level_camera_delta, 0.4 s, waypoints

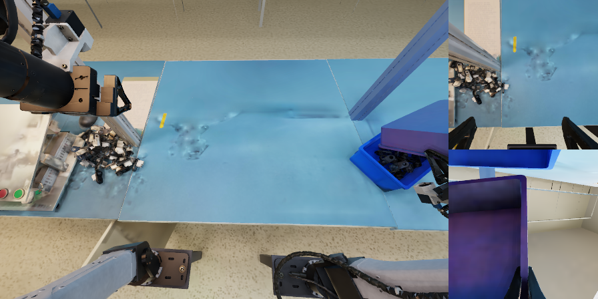R 463 376 186, -34 11 93, -93 8 -35, 7. L -237 246 234, 2 88 48, 100 1 -6, 93. Camera 566, -3 88 48, 100 3 0

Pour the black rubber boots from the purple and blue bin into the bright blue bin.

R492460507527492426493 L500500500
